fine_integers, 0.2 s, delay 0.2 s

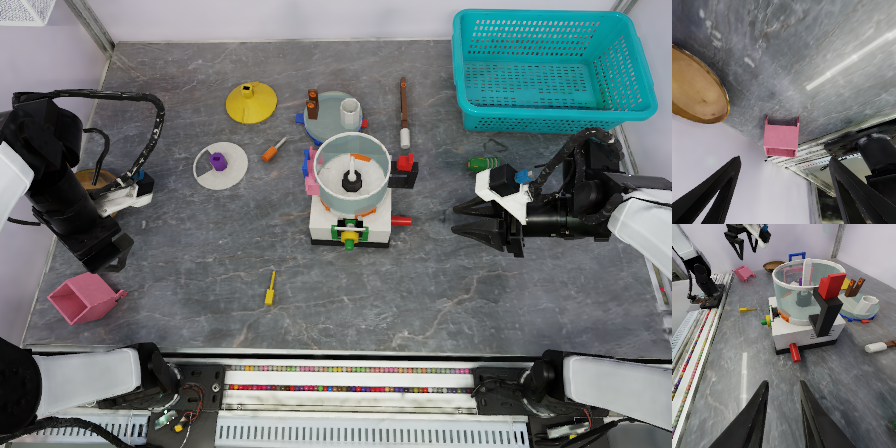R 247 -178 122, 16 88 -44, 98 -21 -7, 30. L 202 392 126, -14 20 -97, -63 -77 -6, 91. Camera 5 -2 693, 38 3 -92, 1 -100 -3
24748,-17780,12228,-17354,-13394,-10127,3037,20158,39193,12592,-28170,9985,3027,9109

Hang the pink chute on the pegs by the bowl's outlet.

24755,-17798,12202,-17371,-13414,-10116,3078,17056,42557,10469,-27464,10128,5780,9121
